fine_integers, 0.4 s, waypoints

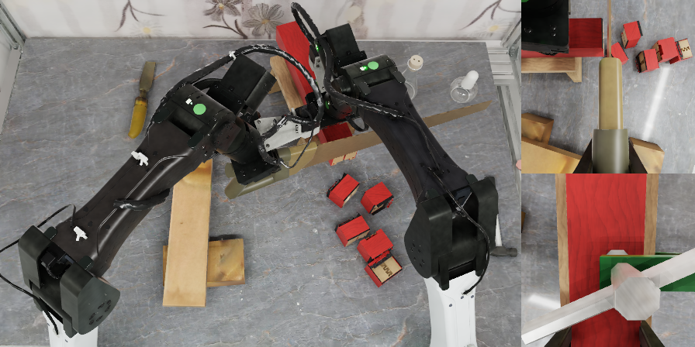R 486 -118 130, 33 11 -94, 33 -94 0, 50. L 343 -11 216, 13 -44 -89, -95 -31 2, 24. Camera -1 -1 958, 40 1 -92, 1 -100 -1
48559,-11762,12964,-29961,-5168,-5336,4997,34262,-1067,21577,22686,-16391,5336,2401

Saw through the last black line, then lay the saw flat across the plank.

48737,-11663,11671,-29981,-5164,-5071,776,33920,1056,23897,22870,-16295,5457,0
